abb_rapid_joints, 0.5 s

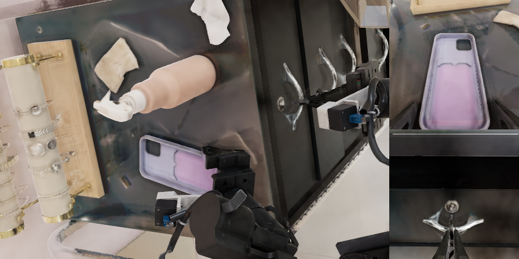R joints 46 131 57 73 -24 0, 327 212 779, 34 94 -2, 94 -34 -1, 4. L joints 8 67 53 -32 -37 -31, 296 378 900, 46 68 -57, 82 -57 -1, 91. Camera 421 -149 1543, -6 62 -79, -45 -72 -53
T_ROB_R: MoveAbsJ [46.4,131.0,56.5,72.5,-23.7,0.0], vmax, fine, tool0;
T_ROB_R: g_MoveTo 3.8;
T_ROB_L: MoveAbsJ [8.5,67.4,53.5,-32.3,-37.0,-31.0], vmax, fine, tool0;
T_ROB_L: g_MoveTo 91.1;

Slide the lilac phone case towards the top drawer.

T_ROB_R: MoveAbsJ [47.2,131.1,58.5,70.9,-22.9,0.1], vmax, fine, tool0;
T_ROB_R: g_MoveTo 0.0;
T_ROB_L: MoveAbsJ [8.6,67.7,53.8,-32.9,-36.4,-31.1], vmax, fine, tool0;
T_ROB_L: g_MoveTo 91.5;
